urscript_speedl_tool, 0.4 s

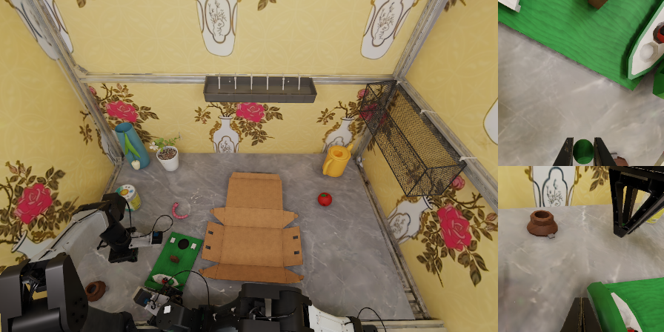R -293 800 186, -82 30 48, 45 -17 87, 0. L -363 776 288, 8 99 -8, 22 -9 -97, 16. Camera 845, 1 75 66, 100 -1 0

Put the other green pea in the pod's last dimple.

speedl(in_tool([0.000, 0.000, 0.000, 0.00, 0.00, 0.00]), a=5) # right
rq_move(255) # right
speedl(in_tool([0.098, 0.071, -0.008, -0.13, -0.01, 0.46]), a=5) # left
rq_move(229) # left
